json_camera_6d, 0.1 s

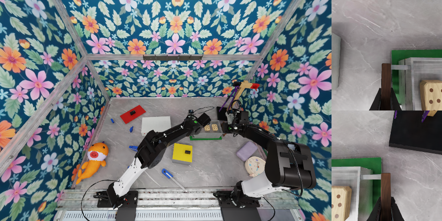R 409 115 837, 0 8 100, 100 0 0, 12. L 157 115 836, 0 7 100, 100 0 0, 12. Camera 804, 0 -63 -77
{"right": {"position": [0.409, 0.115, 0.837], "rotation": [0.003, -0.997, 0.076, 1.000, 0.002, -0.002], "gripper": 0.012}, "left": {"position": [0.157, 0.115, 0.836], "rotation": [0.004, -0.997, 0.072, 1.000, 0.004, 0.001], "gripper": 0.012}}

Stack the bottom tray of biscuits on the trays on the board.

{"right": {"position": [0.409, 0.116, 0.838], "rotation": [0.001, -0.998, 0.070, 1.000, 0.001, 0.003], "gripper": 0.010}, "left": {"position": [0.154, 0.117, 0.837], "rotation": [0.008, -0.996, 0.086, 1.000, 0.008, -0.001], "gripper": 0.010}}
